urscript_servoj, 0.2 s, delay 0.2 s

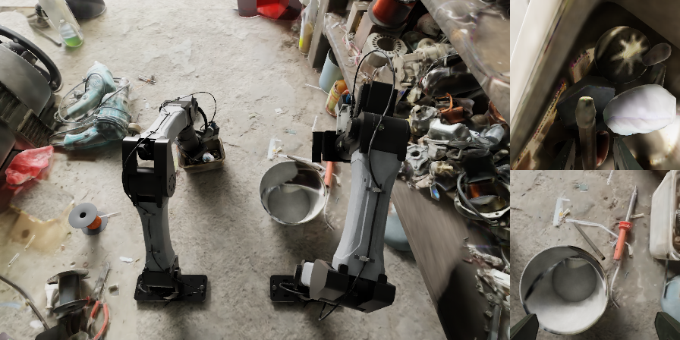R joints -13 78 98 -84 -7 -11, 279 -235 304, 47 2 -88, 0 -100 -2, 92. L joints -2 126 100 -64 3 42, 419 164 37, -1 -5 -100, -70 -71 4, 31. Camera -93 -34 858, 49 -1 -87, 1 -100 2
servoj([-0.2265, 1.3539, 1.7188, -1.4626, -0.1250, -0.1936]) # right
rq_move(0) # right
servoj([-0.0412, 2.1923, 1.7448, -1.1248, 0.0460, 0.7324]) # left
rq_move(168) # left

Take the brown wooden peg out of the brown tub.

servoj([-0.0389, 2.2030, 1.7622, -1.1303, 0.0370, 0.7345]) # left
rq_move(204) # left
